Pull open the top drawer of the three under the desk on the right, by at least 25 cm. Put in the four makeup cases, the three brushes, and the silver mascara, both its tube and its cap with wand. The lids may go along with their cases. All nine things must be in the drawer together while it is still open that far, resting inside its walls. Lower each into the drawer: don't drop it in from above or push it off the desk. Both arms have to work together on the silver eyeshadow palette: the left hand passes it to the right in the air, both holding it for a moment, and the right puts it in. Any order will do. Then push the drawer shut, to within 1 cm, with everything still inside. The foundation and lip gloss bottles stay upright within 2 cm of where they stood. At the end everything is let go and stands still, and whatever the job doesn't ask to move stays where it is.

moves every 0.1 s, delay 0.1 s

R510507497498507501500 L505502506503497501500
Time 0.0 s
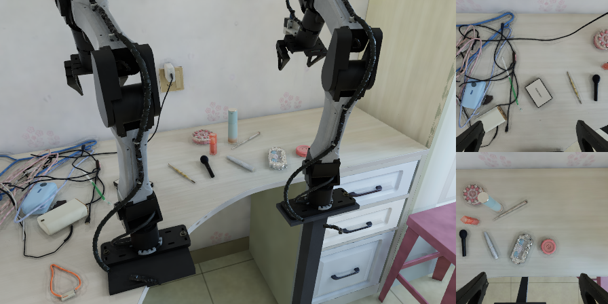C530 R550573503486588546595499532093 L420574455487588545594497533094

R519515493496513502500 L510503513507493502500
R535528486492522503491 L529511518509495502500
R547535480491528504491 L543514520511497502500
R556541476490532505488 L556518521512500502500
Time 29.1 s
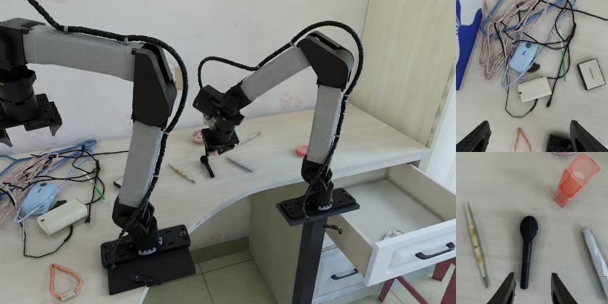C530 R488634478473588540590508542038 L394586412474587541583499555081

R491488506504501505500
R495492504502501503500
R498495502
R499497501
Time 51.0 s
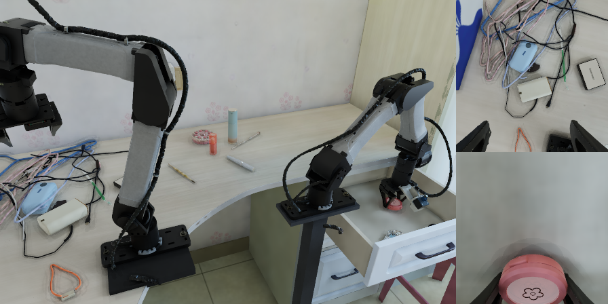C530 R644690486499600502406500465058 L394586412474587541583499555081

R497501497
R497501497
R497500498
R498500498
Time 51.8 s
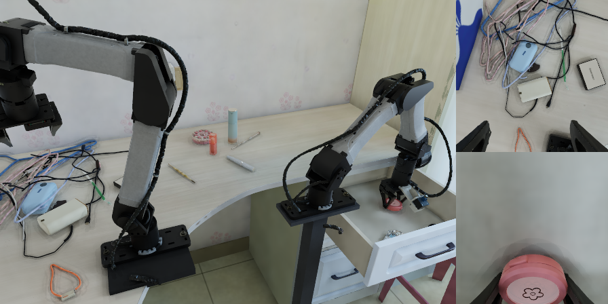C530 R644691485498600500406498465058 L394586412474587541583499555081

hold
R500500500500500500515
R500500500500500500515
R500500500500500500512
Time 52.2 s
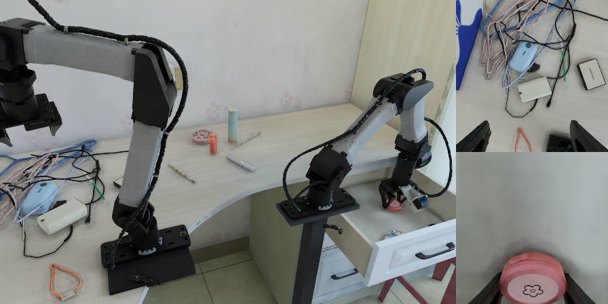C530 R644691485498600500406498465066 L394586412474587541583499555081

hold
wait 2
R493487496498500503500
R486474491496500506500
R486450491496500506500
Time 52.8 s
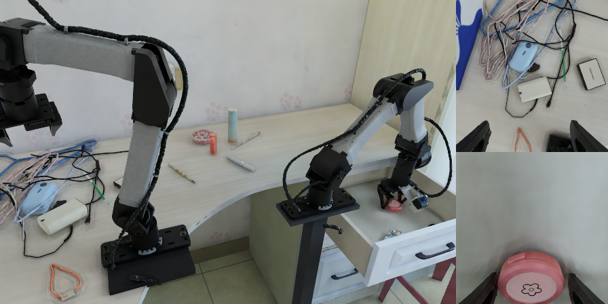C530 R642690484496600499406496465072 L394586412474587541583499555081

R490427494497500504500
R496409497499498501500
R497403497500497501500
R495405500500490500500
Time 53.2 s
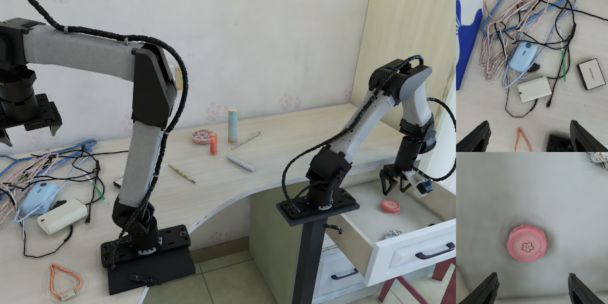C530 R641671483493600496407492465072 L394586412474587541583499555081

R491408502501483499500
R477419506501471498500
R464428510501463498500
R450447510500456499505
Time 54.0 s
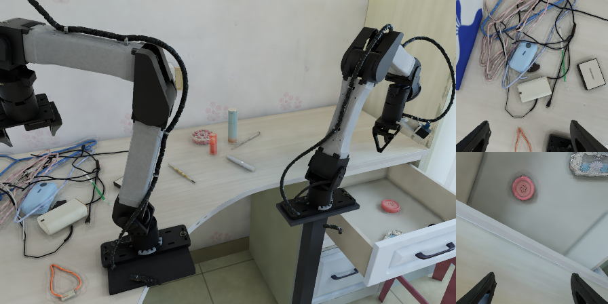C530 R623634490498600496443496418077 L394586412474587541583499555081

R447477505499452499500
R447477505500453499505
R447478505500453499505
R447479504500453499505
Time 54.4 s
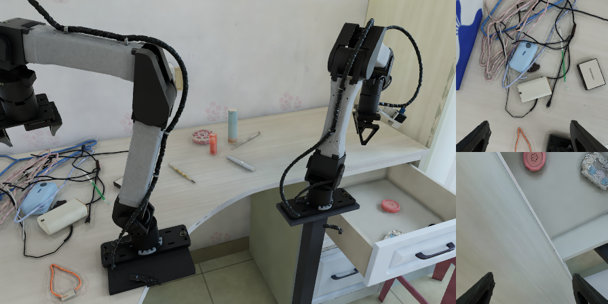C530 R605628493500600495488495401081 L394586412474587541583499555081

R447479504500453499500
R448480504500453499500
R449480504500453499500
R449480504500453499500
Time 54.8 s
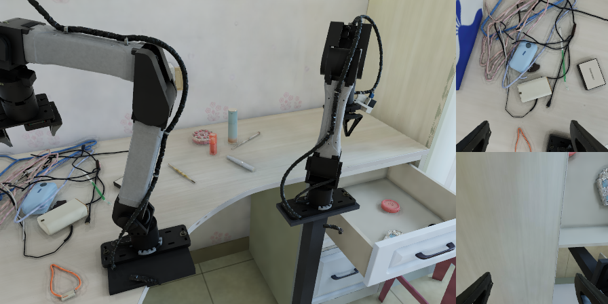C530 R587622497503600495536494407084 L394586412474587541583499555081

R449479505501453499500
R450477508503453499506
R451475511504453499506
R451476513505453499505
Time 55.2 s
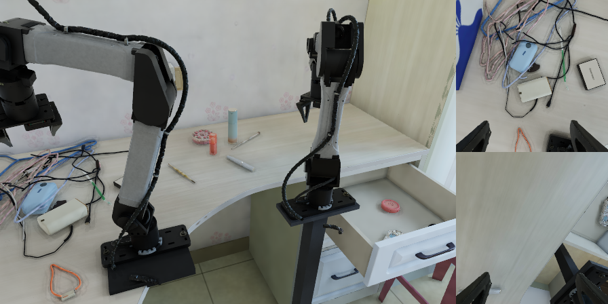C530 R570618499506600495576492435088 L394586412474587541583499555081

R451478513505453499500
R451481513504453500500
R451484513504452500500
R451489515503452500500
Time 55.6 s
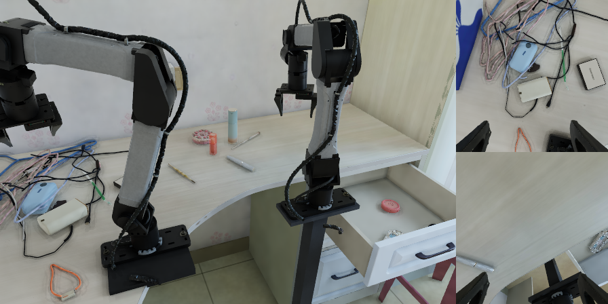C530 R553612503507600502597493478091 L394586412474587541583499555081

R450491515503451499500
R449493515503451500500
R449493515504451500500
R449494514504451501500
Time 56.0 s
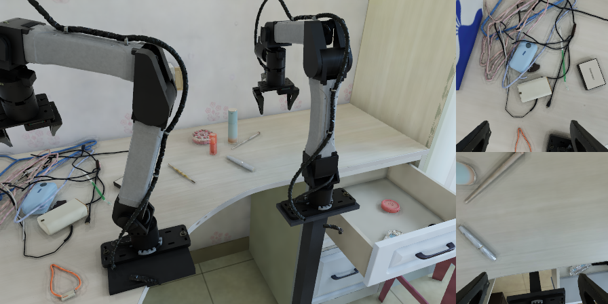C530 R537611507507600506596492526091 L394586412474587541583499555081

R448494515504450501500
R447494516504450502500
R446494516504450503500
R446494514503450504500
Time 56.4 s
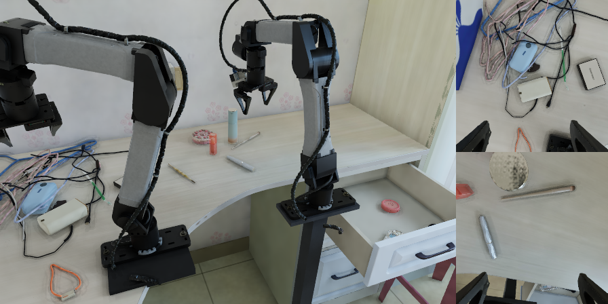C530 R521610510504599510573490568091 L394586412474587541583499555081

R445495511502449505500
R444495510502449505500
R444495508501449505500
R440501513501453506500
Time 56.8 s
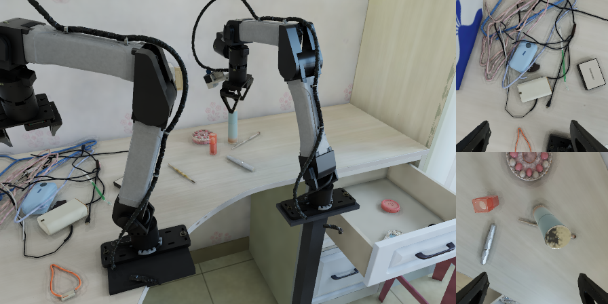C530 R505609515498599513533489594091 L394586412474587541583499555081

R438507518501457506500
R442527522499467505500
R447543523497475503500
R460549519495484502500
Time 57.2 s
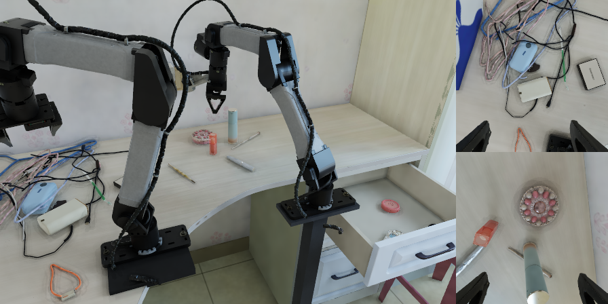C530 R487615523491599512496487599091 L394586412474587541583499555081

R468546516495490502500
R477531510497494503500
R480517508499496505500
R485504503499497505500
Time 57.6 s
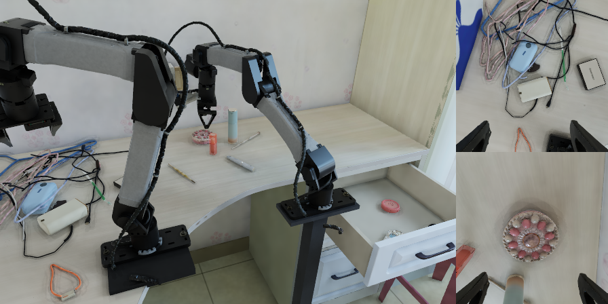C530 R480631530494600508488492599091 L394586412474587541583499555081

R487498501500497506500
R489497497499497505500
R491498495498497504500
R491496496499497505500
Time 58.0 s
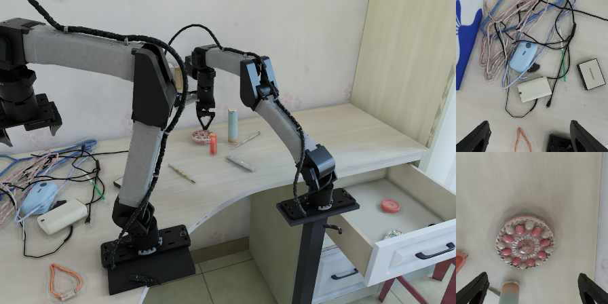C530 R478633531493599508487491599091 L394586412474587541583499555081

R491496496499497505500
R492497497499498504500
R493494498500498503500
R495493500
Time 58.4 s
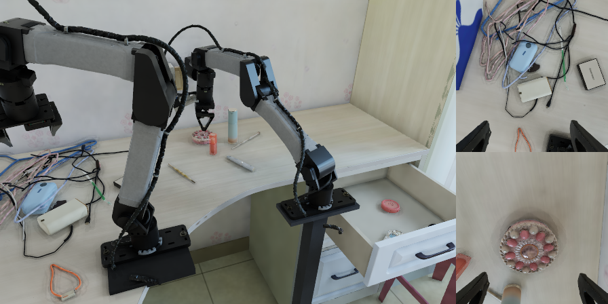C530 R477633530491599506486493599091 L394586412474587541583499555081

R497494501
hold
R502500500
R502502500
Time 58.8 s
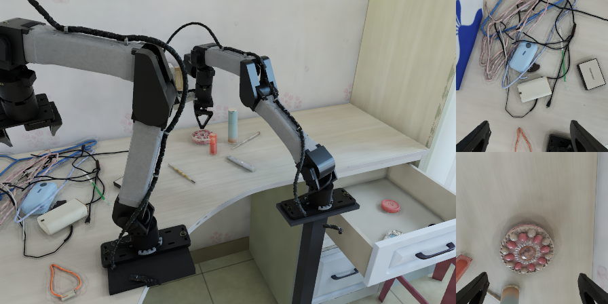C530 R476631530488599507485491598091 L394586412474587541583499555081

R502503500
R502504500
R502504500
R502504500
R502504500
R502504500
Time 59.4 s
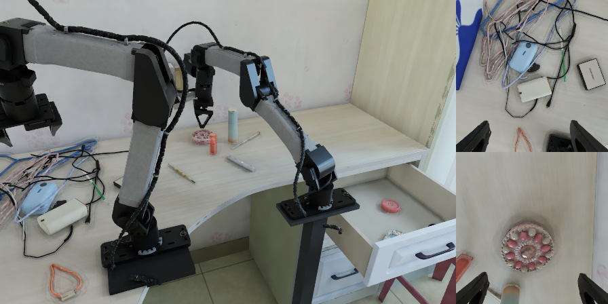C530 R476631530488599507485491598091 L394586412474587541583499555081

R501503501
hold
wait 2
R501512501499501499500
R503523501497501498500
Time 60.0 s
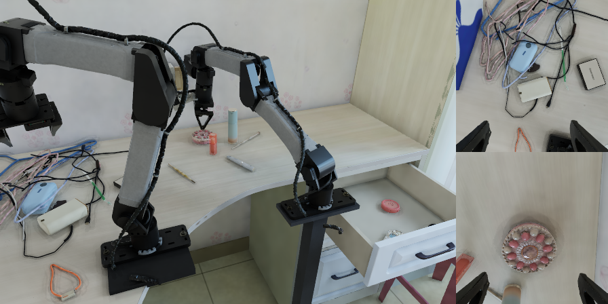C530 R476632530489599506485492599091 L394586412474587541583499555081

R504533500496501497500
R503536499496500496500
R502534499496500497500
R501529500497500498500
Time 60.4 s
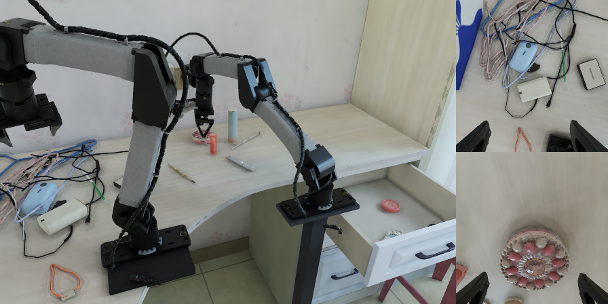C530 R477641529493600502484497599091 L394586412474587541583499555081

R501524500498500498500
R501521500498500498500
R501514501
R501508500
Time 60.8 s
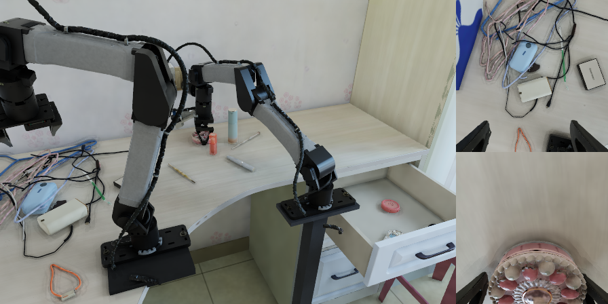C530 R477648529495600499484500599091 L394586412474587541583499555081

R501504500
R501504500
R501504500
R501504500
R501504500
R501504500
R501504500
R501504500
R501504500
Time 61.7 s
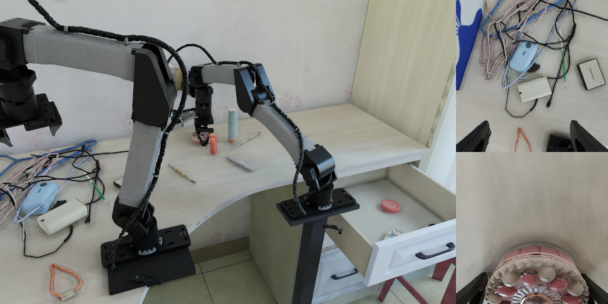C530 R477649529495600499484500599091 L394586412474587541583499555081

R501504499
R501504499
R502503499
R502503499499500500476
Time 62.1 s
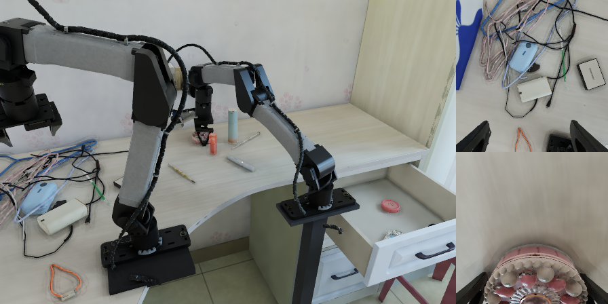C530 R477649529495600500484500599091 L394586412474587541583499555081

R502503499499500500476
R501503499499500500486
R501503499499500500489
R501503499499500500489
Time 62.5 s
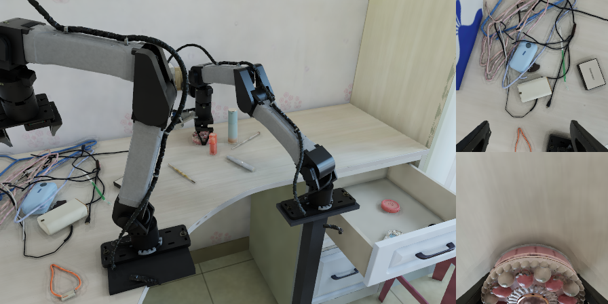C530 R477649529495600500484500599080 L394586412474587541583499555081

R501503499499500500488
R500488497501501502490
R499472496504502504490
R505448484505503505490
R510424474505504505490
R513400464505507507490
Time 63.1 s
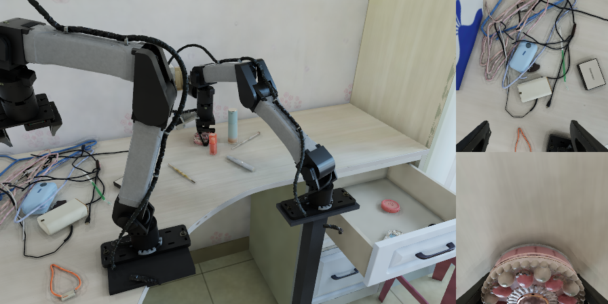C530 R480648525496600498485502599080 L394586412474587541583499555081

R511381462507511510490
R507383458505517513490
R504396456500523514490
R517433456494531511490
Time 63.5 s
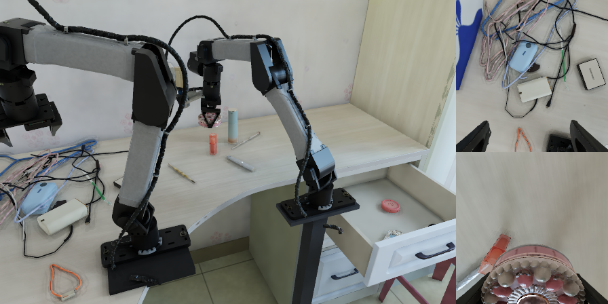C530 R484622516491600502495498600080 L394586412474587541583499555081

R531463457490538508490
R550483457490544506490
R559487465496548506490
R564487473503550506490
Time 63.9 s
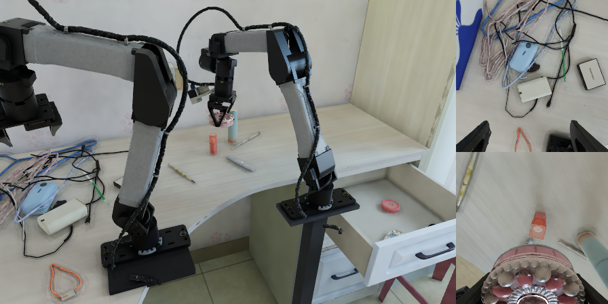C530 R498619500492599490529511595080 L394586412474587541583499555081

R563488478508549506490
R561493481510548505490
R562499484511548502490
R564503486511547500490
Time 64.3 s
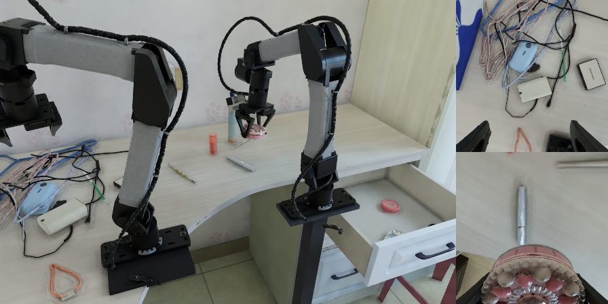C530 R522624488491599492571512569080 L394586412474587541583499555081

R565504488512546499490
R566505490512545498490
R566506491512543497490
R568508492512543496490
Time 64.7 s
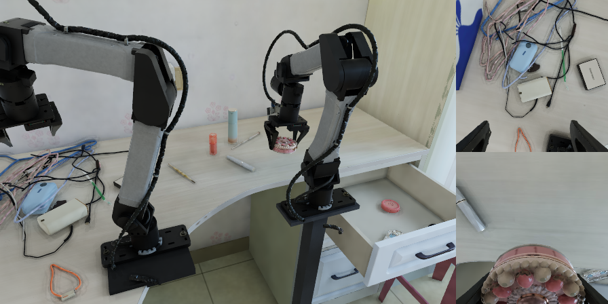C530 R546631480493600497596508528080 L394586412474587541583499555081

R570509493511542495490
R572510494511543493490
R575510495510543492490
R577511493509544491490
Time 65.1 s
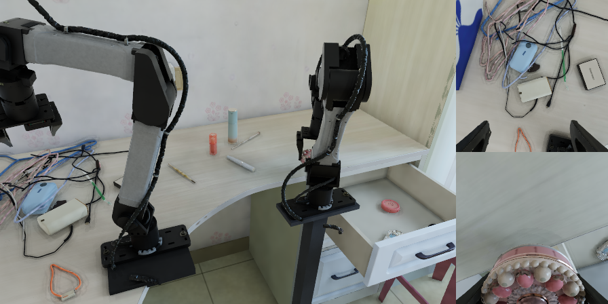C530 R569639473496600501598504479080 L394586412474587541583499555081

R581511492508545490490
R583514492506544489490
R586514492506543488490
R589519495506538488490
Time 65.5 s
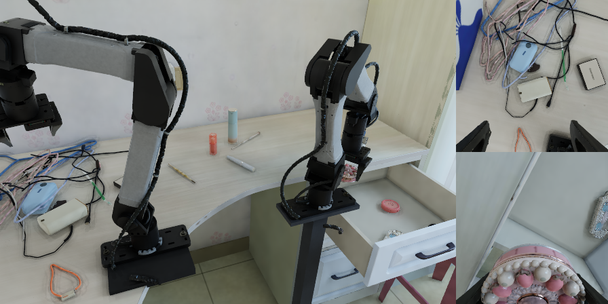C530 R591648465499600499574500433080 L394586412474587541583499555081

R593522499506535487490
R593529508507526487490
R592534512507520486490
R582540515506512488490
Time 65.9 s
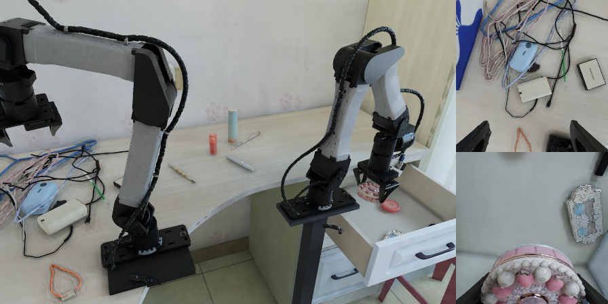C530 R612662460497600497545498411080 L394586412474587541583499555081

R574544517506508490490
R566537519506505490490
R561530518506503489490
R550517517506502489490
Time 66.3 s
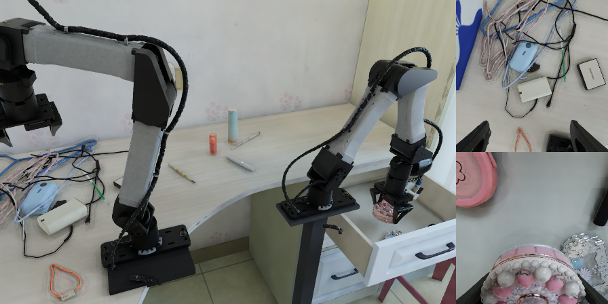C530 R627682461497600497536498407080 L394586412474587541583499555081

R540511515505501490490
R528506512504500492490
R520505509503500494490
R519498509503500494490
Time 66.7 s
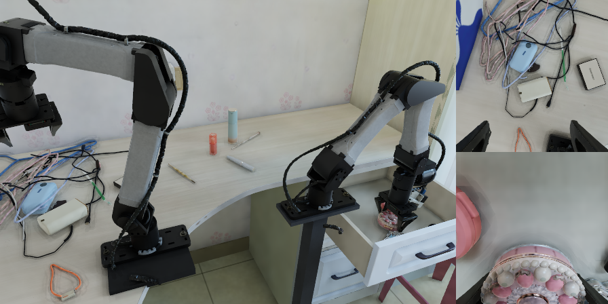C530 R633691462499600499535499406080 L394586412474587541583499555081

R519495509503500494490
R518495508503500494490
R518495508503500495490
R518495508502500495490
R518495508502500494490
R517495508502500494490
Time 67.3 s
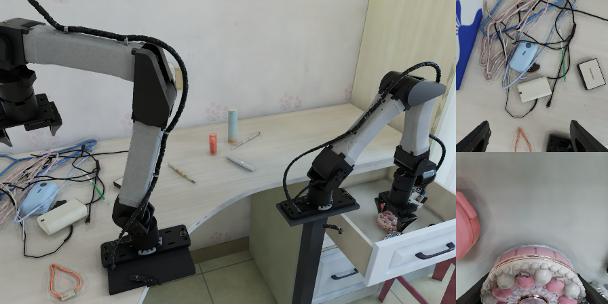C530 R633691462499600499535500406080 L394586412474587541583499555081

R517495508502500494490
R517495508502500494490
R517495508502500494490
R517495508503500494490
R517495509503500494490
R517495508502500494490
R510497505502500494490
R504499502502500494490
R504498502502500495515
R506498503502500495515
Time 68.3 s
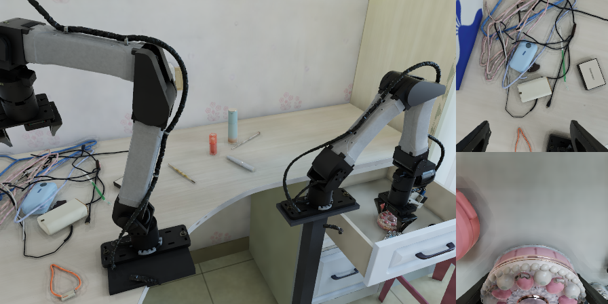C530 R633691462501600500535500406081 L394586412474587541583499555081

R506498503501500497512
R506498501501500497500
R506498502
R506498502
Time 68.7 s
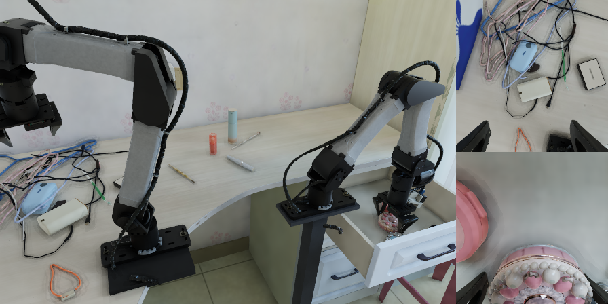C530 R633691462502600500535500406092 L394586412474587541583499555081

R495485497499500502500
R485472493497500507500
R483448492497501508500
R489424495497501506500
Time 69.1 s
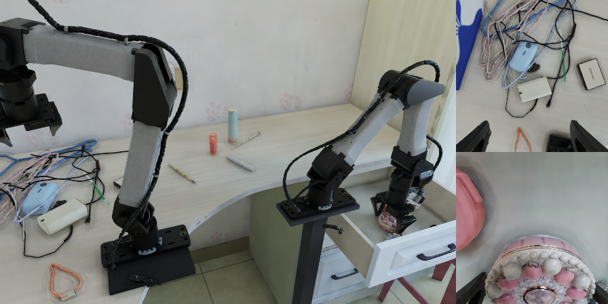C530 R629690460497600498536500407092 L394586412474587541583499555081

R504404501500500500500
R509397504501500497500
R505398508502497495500
R498400510503494494500
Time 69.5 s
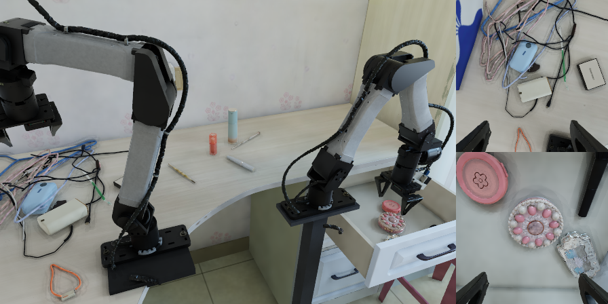C530 R629666460495600498536500407092 L394586412474587541583499555081

R474413514504488493500
R455426519504483493500
R433448520503480495500
R420466517502479498500
